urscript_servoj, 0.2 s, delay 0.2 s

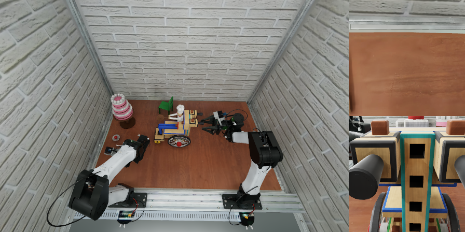R joints 5 110 53 69 -87 11, 364 -107 200, -2 100 1, 100 2 0, 51. L joints -19 72 41 -65 -51 -109, 197 376 113, 19 76 -63, 98 -12 15, 57. Camera -115 67 889, 62 0 -79, 1 -100 1
servoj([0.0790, 1.9185, 0.9191, 1.2077, -1.5123, 0.1893]) # right
rq_move(114) # right
servoj([-0.3350, 1.2502, 0.7172, -1.1344, -0.8963, -1.9011]) # left
rq_move(98) # left

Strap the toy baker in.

servoj([0.0790, 1.9217, 0.9180, 1.2186, -1.5039, 0.1928]) # right
rq_move(112) # right
servoj([-0.2329, 1.2159, 0.6133, -1.2285, -0.8289, -1.9744]) # left
rq_move(101) # left
